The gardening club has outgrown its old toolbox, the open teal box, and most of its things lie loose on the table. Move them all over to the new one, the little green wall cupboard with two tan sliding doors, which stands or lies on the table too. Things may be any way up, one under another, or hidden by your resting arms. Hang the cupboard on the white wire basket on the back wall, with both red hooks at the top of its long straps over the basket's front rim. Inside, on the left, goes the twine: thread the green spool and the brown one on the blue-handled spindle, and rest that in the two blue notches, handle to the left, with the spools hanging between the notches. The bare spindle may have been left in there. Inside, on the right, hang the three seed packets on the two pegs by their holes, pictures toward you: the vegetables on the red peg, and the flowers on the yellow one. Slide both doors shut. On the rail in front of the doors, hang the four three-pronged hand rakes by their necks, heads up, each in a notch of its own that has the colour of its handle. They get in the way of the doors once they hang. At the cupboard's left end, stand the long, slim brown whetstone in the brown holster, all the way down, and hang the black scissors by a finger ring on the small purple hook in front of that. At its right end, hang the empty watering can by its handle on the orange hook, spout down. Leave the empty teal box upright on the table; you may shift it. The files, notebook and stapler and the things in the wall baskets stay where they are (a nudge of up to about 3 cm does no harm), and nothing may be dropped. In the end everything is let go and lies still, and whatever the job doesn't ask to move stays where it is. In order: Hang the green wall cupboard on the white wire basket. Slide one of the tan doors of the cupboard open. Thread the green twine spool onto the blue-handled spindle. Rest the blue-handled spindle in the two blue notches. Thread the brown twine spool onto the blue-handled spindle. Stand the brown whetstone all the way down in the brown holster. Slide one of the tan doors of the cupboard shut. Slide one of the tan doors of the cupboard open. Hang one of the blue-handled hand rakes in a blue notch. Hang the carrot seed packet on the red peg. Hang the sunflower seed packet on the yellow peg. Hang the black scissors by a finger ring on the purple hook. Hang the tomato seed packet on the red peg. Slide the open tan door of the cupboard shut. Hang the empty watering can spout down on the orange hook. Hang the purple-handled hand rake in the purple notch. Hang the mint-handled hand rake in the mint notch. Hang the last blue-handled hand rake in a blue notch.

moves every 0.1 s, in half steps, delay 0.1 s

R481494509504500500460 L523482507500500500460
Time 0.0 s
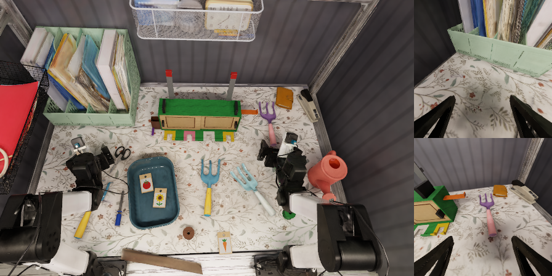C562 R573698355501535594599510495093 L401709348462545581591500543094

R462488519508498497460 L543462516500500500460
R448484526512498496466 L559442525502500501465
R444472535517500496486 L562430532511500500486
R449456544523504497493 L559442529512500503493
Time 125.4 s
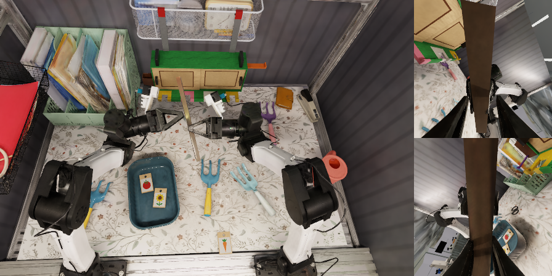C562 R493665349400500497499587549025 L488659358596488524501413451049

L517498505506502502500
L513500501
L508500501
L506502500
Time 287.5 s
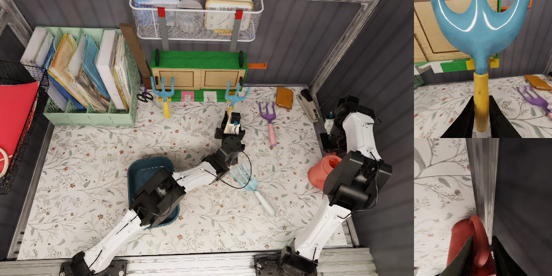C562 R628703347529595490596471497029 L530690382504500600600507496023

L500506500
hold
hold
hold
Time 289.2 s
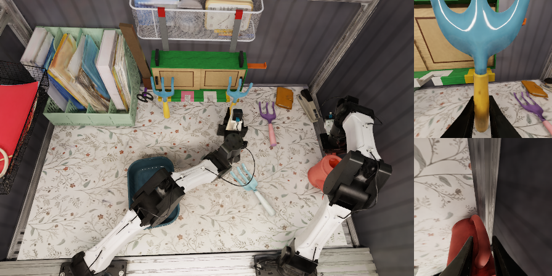C562 R628704347528595490596471498029 L531684382504497600600504496023

L499566523
L499572523497496503490
L498566525497496501490
L500560526500496500490
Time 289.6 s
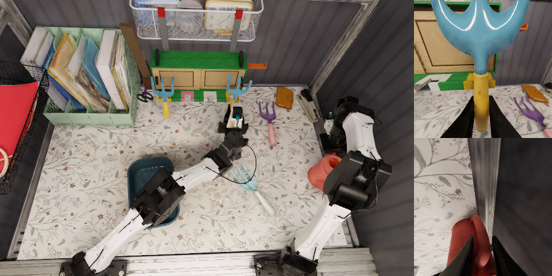C562 R628704347528595490596471498029 L532683385503494600600501497023

L501558529502496496490
L501560533503498497490
L503562534501500498490
L501564533
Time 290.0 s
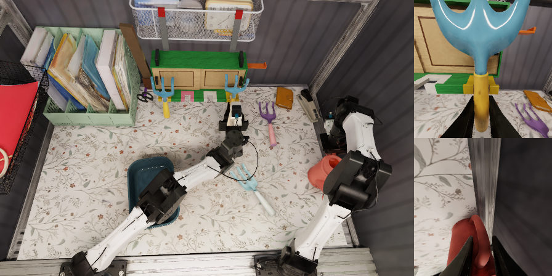C562 R628704347528595490596471498029 L532683387498490600600495501023

L501564533495506507490
L501568533494508508490
L501574533494510510490
L501580533492512510490
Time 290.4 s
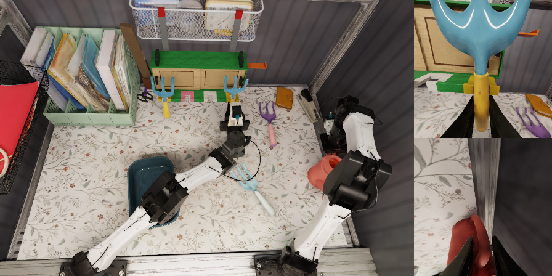C562 R628704347528595490596471498029 L532683388495489599600493505023

L502586531491512511490
L502586531491512511490
L502586531491512511490
L502586531491512511490
L502586531491512511490
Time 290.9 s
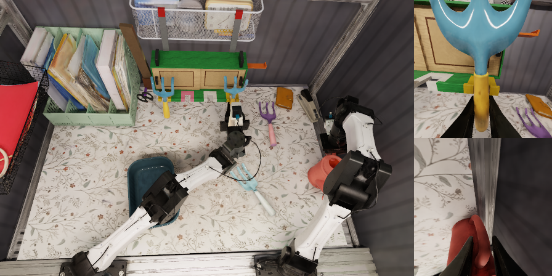C562 R628704347528595490596471498029 L532683388494488599600493505023

L502586531491512511490
L502586531491512511490
L502586531491512511490
L502586531491512511490
L502586531491512511490
R500498500501500498471 L503580519487514516490
R500498500500500500471 L505576504483516519490
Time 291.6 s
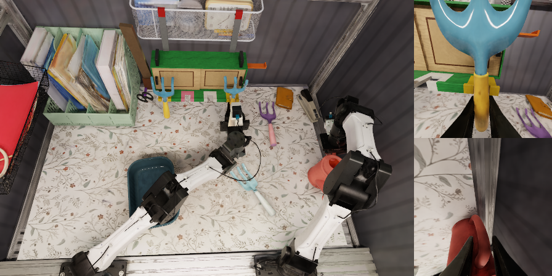C562 R628703347528595490596471498024 L532683388494488599600492505023

R500500500500500500482 L500572494479516524490
R500500500500500500482 L499566487477514525490
R500500500500500500482 L499564487478506521490
L497552486485502515490
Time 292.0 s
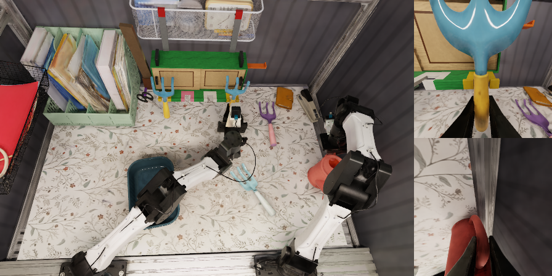C562 R628703347528595490596471498019 L531687387502494600600501498023

L497524486490502509490
L494506482493502506490
L500494480
L502496479497502503490
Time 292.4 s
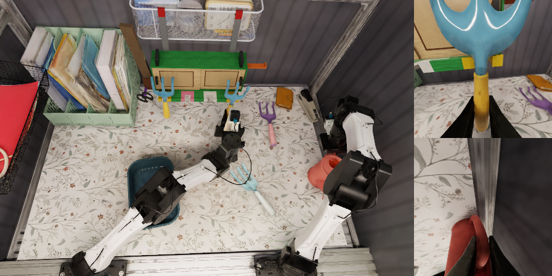C562 R628703347528595490596471498019 L529692385503501600600507497023

L503502477496502505490
L502508479496502505490
L501506487
L500504494
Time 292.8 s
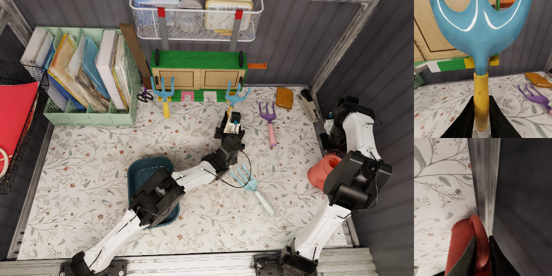C562 R628703347528595490596471498019 L530691382504503600599509495023

hold
L501504498
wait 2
L504500506501498498490
L505498515504498495490
L507498520505498493490
L505504524505498493490
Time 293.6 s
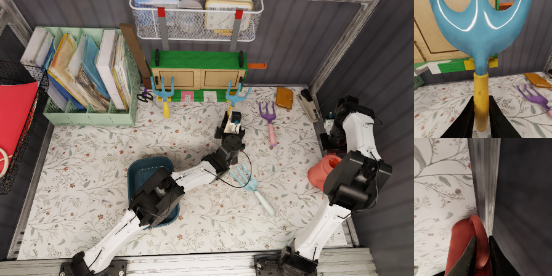C562 R628703347528595490596471498019 L530689382505501600600508495023

L503528523502496496490
L502550522
L502564520497496501490
L500570522
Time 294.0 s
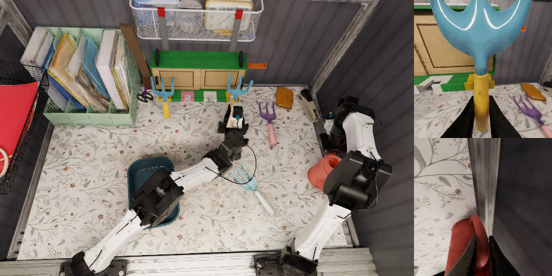C562 R628703347528595490596471498019 L532682384504496600600502496023

L498566525499496502490
L497560529500496500490
L495556533501494498490
L497554538503496497490
